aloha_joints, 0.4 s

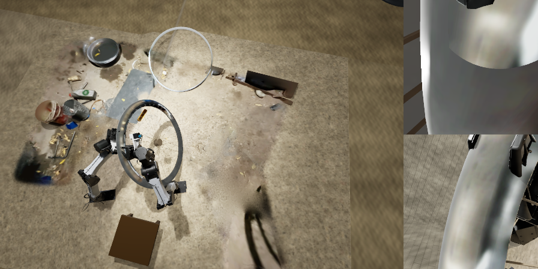R joints 11 76 110 -43 -53 57, 268 -121 543, 43 90 -9, 35 -26 -90, 28. L joints -41 128 125 56 31 47, 363 -126 559, 4 -73 68, -9 -69 -72, 28. Camera 63 -556 1414, 25 -3 -97, -12 -99 0
[-0.720, 2.226, 2.182, 0.980, 0.545, 0.827, 0.29, 0.187, 1.328, 1.920, -0.754, -0.922, 0.998, 0.30]

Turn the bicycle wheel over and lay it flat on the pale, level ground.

[-0.720, 2.212, 2.163, 0.960, 0.523, 0.843, 0.00, 0.155, 1.295, 1.791, -0.696, -0.935, 0.971, 0.00]
